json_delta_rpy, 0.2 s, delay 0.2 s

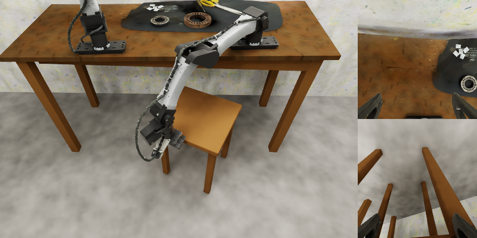R -246 43 -321, 23 -5 -97, 50 86 7, 93. L 273 355 312, 46 -2 -89, 2 -100 3, 93. Camera -881 0 539, 67 0 -75, -2 -100 -2

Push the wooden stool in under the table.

{"right": {"position": {"x": -7.1, "y": 11.2, "z": 1.7}, "rotation": {"roll": 1.7, "pitch": 1.9, "yaw": 0.2}}}
